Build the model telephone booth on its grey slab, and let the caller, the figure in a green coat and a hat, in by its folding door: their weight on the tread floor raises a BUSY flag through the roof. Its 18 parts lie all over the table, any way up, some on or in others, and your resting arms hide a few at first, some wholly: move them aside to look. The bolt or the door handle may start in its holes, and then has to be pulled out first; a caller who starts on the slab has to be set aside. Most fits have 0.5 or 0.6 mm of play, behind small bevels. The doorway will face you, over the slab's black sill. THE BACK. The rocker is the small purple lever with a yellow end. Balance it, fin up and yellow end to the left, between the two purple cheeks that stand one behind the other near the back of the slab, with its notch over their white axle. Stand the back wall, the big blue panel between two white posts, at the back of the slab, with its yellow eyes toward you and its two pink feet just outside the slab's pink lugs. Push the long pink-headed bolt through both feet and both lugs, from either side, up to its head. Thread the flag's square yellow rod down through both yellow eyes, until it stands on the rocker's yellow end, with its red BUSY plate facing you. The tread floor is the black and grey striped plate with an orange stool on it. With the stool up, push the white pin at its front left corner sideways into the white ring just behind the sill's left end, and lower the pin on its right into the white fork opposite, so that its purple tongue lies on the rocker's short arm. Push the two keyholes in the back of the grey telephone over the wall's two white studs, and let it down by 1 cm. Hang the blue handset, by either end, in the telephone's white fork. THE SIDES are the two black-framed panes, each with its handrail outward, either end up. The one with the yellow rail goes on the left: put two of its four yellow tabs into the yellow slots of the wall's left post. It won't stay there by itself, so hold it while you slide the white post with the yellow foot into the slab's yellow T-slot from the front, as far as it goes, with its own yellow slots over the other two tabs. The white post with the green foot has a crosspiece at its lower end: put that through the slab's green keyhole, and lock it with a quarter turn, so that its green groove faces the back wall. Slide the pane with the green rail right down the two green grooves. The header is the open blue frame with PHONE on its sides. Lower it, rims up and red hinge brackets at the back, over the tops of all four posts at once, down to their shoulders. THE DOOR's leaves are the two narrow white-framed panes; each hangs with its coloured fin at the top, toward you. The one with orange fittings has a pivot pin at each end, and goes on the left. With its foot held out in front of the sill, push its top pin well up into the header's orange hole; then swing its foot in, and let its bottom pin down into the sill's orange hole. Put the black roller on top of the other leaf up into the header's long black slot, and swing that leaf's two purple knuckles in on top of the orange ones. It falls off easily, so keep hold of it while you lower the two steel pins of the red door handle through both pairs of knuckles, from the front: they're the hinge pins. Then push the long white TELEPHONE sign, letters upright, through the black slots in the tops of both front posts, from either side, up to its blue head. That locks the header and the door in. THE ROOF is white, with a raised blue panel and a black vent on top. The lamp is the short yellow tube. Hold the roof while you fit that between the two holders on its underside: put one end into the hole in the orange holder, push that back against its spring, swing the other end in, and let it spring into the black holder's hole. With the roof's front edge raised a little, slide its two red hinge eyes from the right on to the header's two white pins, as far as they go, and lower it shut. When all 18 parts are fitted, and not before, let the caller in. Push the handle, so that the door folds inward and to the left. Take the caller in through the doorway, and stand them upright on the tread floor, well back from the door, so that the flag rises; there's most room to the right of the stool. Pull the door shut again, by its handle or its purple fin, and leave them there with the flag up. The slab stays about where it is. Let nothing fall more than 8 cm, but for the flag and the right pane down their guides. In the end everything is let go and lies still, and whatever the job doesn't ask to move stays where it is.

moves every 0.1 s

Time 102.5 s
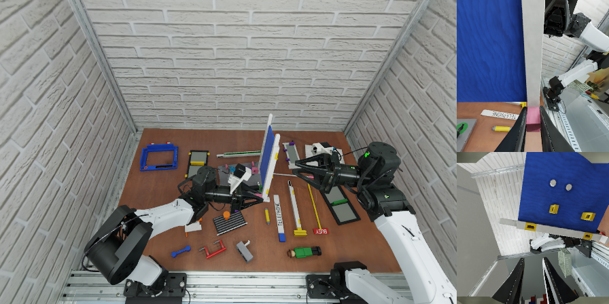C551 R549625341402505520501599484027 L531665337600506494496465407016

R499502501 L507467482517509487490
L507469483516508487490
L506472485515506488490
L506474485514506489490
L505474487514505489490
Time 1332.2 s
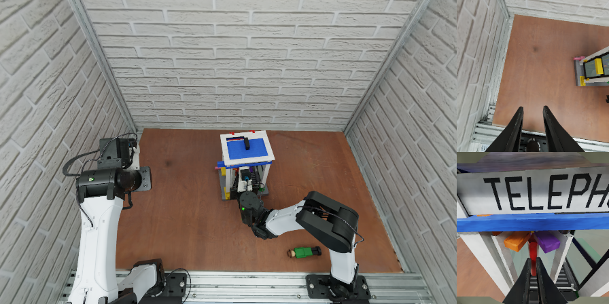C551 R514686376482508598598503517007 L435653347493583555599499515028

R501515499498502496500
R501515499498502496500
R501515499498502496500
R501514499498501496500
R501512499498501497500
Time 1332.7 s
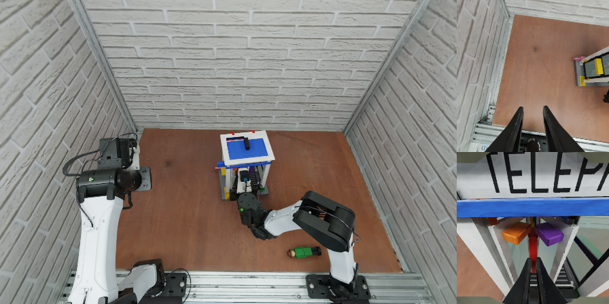C551 R514688376484509598599501516007 L435653347493583555599499515028

R501505500
hold
hold
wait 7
R503498494500501500500
R507497489500503500500
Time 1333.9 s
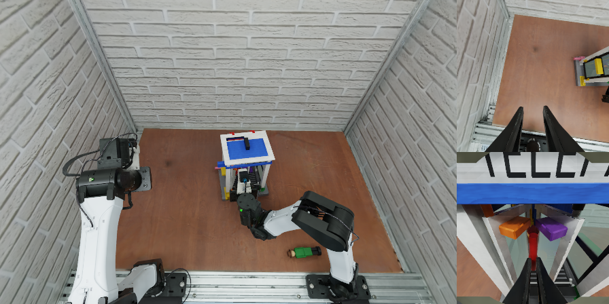C551 R515690375485511598599499515007 L435653347493583555599499515028

R510498477500503499500
R511496467500503499500
R508496459499499496500
R504496457497496493500
R504497471498496494500
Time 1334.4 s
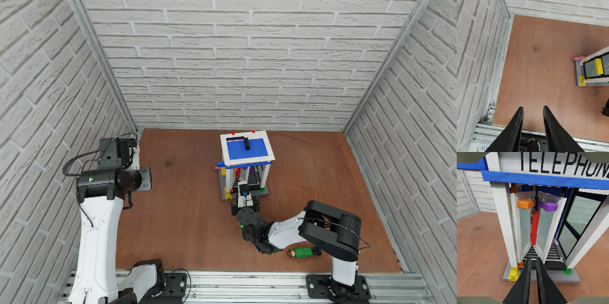C551 R516692361484514598598493517007 L435653347493583555599499515028

R501503484496495489533
R500509493494493484533
R499512493492490478517
R496510492490487477500
R497509491490486476500
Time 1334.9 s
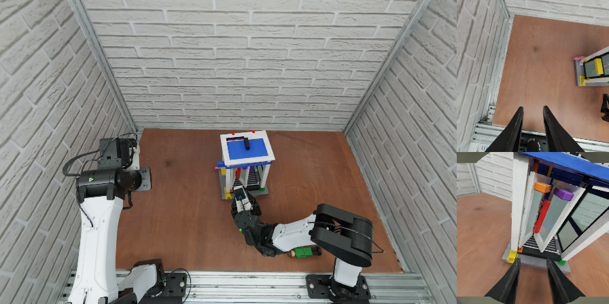C551 R517696358481526595593475526039 L435653347493583555599499515028

R497510490489486475500
R500510489488485475500
R502511487487485475500
R506511485487485475500
R508511485486485475500
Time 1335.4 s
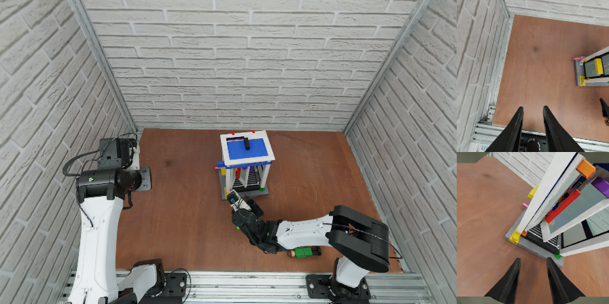C551 R517699354478544587579456542039 L435653347493583555599499515028

R512511483486485475500
R514511482485486476500
R517510480484486477500
R519510478483486477500
R523510476483486477500
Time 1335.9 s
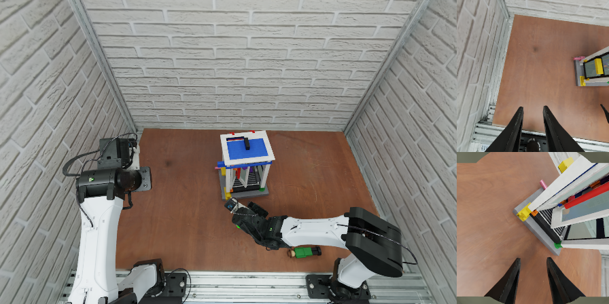C551 R523704347483566573554444563039 L435653347493583555599499515028

R525509474482486478500
R527509472481486478500
R527507471481486478500
R528506470480487479500
R529505469480487480500
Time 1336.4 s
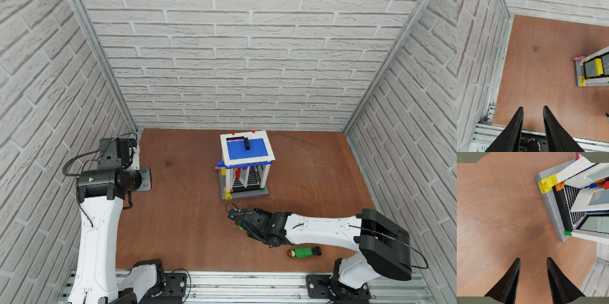C551 R531707338494583556530448580039 L435653347493583555599499515028

R531504468479488481500
R532503468479488481500
R532501467478489481500
R532499466478489482500
R534497464477490482500
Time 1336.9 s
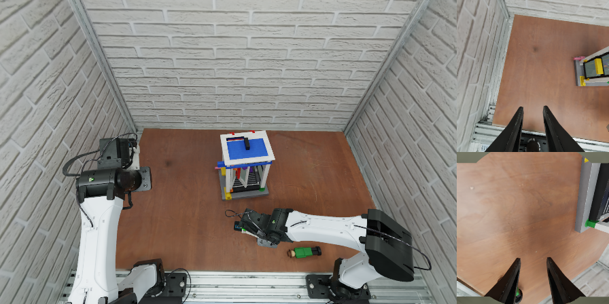C551 R540708328508593537510463592039 L435653347493583555599499515028

R535497463476490482500
R534494463476491482500
R533492463476492482500
R531491466477493483500
R530492467478494484500
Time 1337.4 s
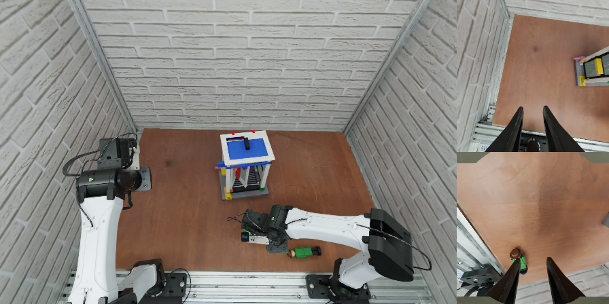C551 R549705319522596517497483598039 L435653347493583555599499515028

R526493471480494486500
R522494474482495488500
R516500479485496491500
R513506483487496493500
R511507487489497495500
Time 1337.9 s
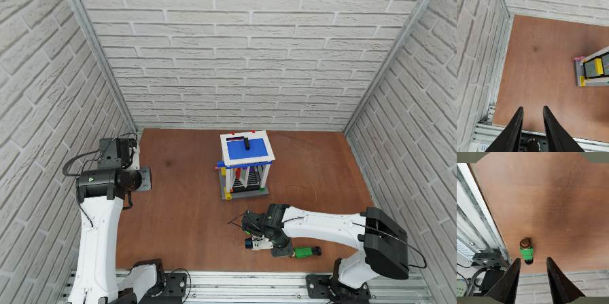C551 R553705314530595507492495600039 L435653347493583555599499515028

R513508488491498495500
R514510489492499495500
R515511490493499495500
R513512491493499496500
R512511492494500496500
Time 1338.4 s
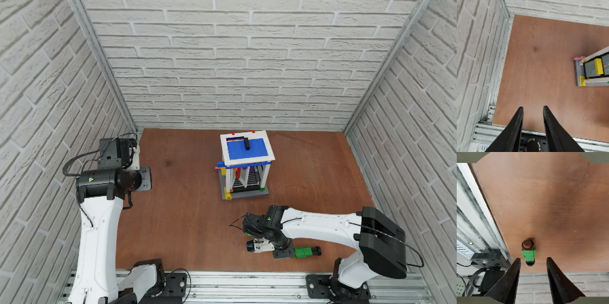C551 R555708313533594505491498600039 L435653347493583555599499515028

R512510492494500496500
R511508492494500497500
R510505492494500497500
R509504492495500497500
R509503492494499497500
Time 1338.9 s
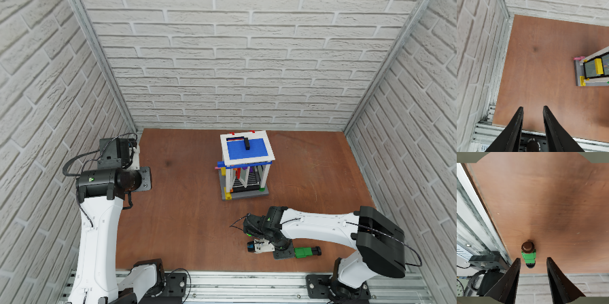C551 R555709313533594504491498600039 L435653347493583555599499515028

R509503492494499497500
R509503492494499497500
R508502493495500497500
R507501494496500498500
R505499496497500498500
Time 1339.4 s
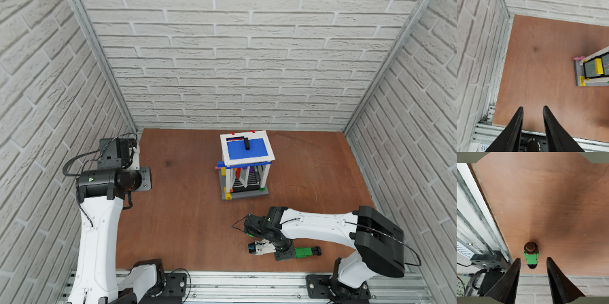C551 R557710312534594501491502600039 L435653347493583555599499515028

R505499497
R502498499
R501499500
hold
hold
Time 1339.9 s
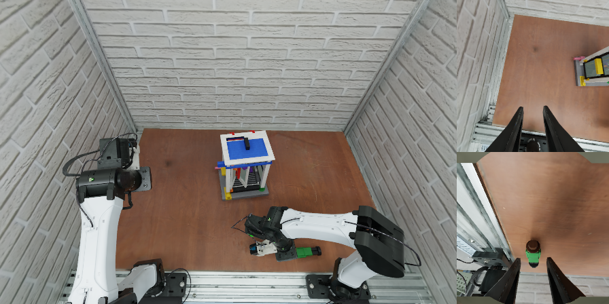C551 R558710311536593499491504599039 L435653347493583555599499515028

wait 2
R501507500501499501500
R502514499
R503518499501498501500
R500518501502498502500
R496516502502498503500
R495514503502498503500
